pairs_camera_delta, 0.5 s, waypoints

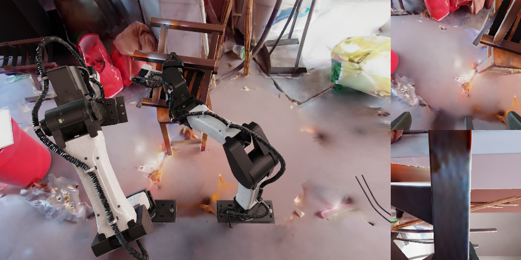R -77 -251 772, -8 -88 47, 2 -48 -88, 19. L -260 -52 630, -15 -14 98, 98 -15 13, 94. Camera 821, 0 -45 -89

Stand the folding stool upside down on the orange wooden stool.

R: position x=-1 y=+9 z=+23 rotation rx=+0.2 ry=+0.3 rz=+0.4 grip=-19 | L: position x=+1 y=+0 z=+0 rotation rx=-0.2 ry=+0.1 rz=+0.2
